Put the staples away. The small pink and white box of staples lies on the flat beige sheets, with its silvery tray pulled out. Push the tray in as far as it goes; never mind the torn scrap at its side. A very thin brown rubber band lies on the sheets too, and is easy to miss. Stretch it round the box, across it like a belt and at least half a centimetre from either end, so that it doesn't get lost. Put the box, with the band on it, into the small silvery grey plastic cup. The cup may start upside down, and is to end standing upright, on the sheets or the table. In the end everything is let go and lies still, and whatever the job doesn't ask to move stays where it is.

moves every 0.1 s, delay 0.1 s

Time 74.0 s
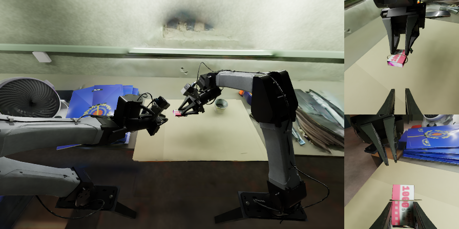C548 R509614361417544466467511594031 L488609348566553554558510419023

R535490527516505478490 L471459510494483497517
R536490526515505477490 L471458510494482497511
R536492525514506476490 L483465510498487496505
R538494525513506475490 L494472509501492495500
R539494524513507474490 L500480506502496495500
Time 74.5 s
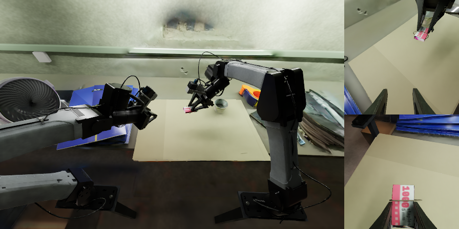C548 R522613367433570477475507596031 L478601350554559560571506430039

R539493526513507474490 L501484504501497496500
R540492525512507474490 L502484504502498496500
R541492526512507474490 L502483504502498496500
R542494526512507474490 L502485503502499497500
R543497526511508473490 L501489502
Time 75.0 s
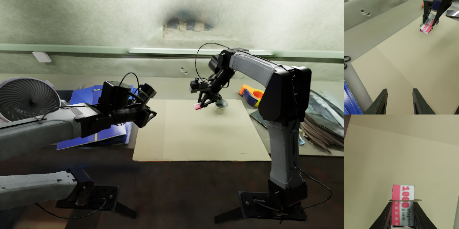C548 R534612373455588488481503598031 L478599351554558561572505431039

R544499525511508473490 L501495500
R544501526510508473490
R546504525509508473490
R547506527509509473490
R547512525507508474490
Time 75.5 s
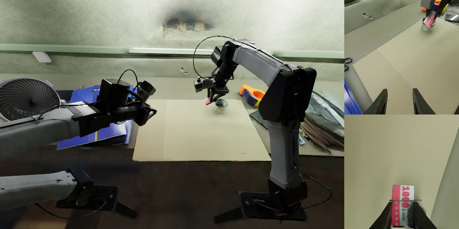C548 R548610381486599505488494599031 L478597351555557562573504432039

R544514523505508476490
R539513520505507480490
R529509516504505486490
R525508513503504488490
R523510513502504489490
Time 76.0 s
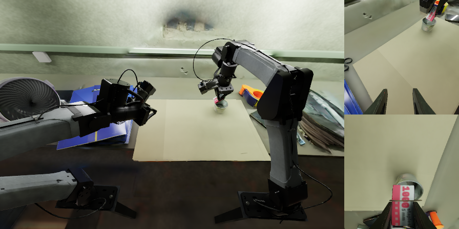C548 R559612385506599509492491599031 L478597351555557562573504432039

R522510513502504489490
R520511513502504490490
R518510513502503491490
R517508513503503492490
R517508513503503492490
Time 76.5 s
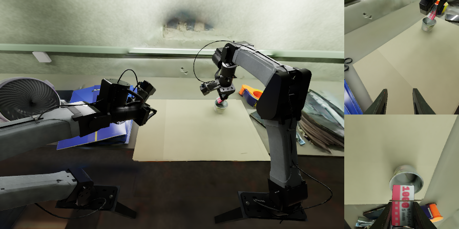C548 R563613387515598511493490599031 L478597351555557562573504432039

R518509512502503492490
R515510509501503493490
R512510508500503495490
R510510507500502496490
R509510507499502496490
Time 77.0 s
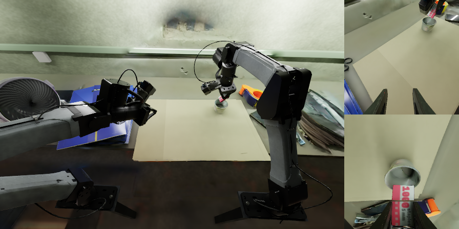C548 R566613388519597513494488599031 L478597351555557562573504432039

R509510506500502496490
R509509507500502497490
R508506505500502497490
R505504503
R502501502
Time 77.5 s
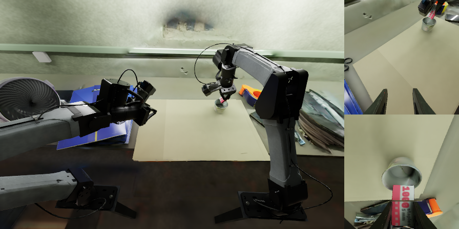C548 R568616389522597511495489599031 L478597351555557562573504432039

R499497502
R499496501
R499497501
hold
hold
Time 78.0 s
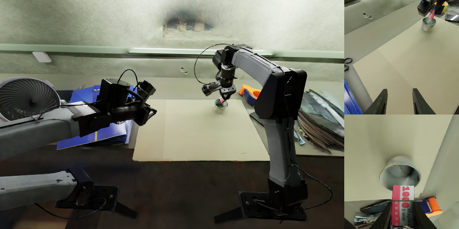C548 R568615390523597512495488599031 L478597351555557562573504432039

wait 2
R497505502
R495511504
R495519503
R496526501
R498523495497499500490
R498522493496499499490
R498519494
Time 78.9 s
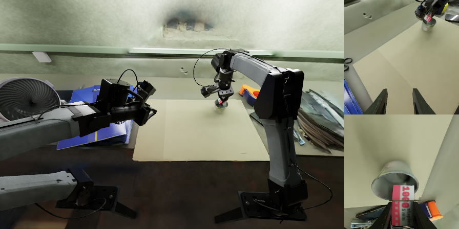C548 R568620392522596514496486599031 L478597351555557562573504432039

R498517494
R499516493
R498514494
R498513494
R498513494
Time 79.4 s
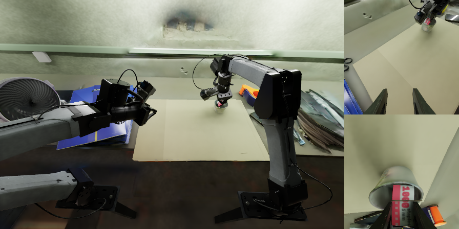C548 R568625392522597514496487599031 L478597351555557562573504432039

R499513494
R499513494
R499510494
R499509492
R499508492497499500490
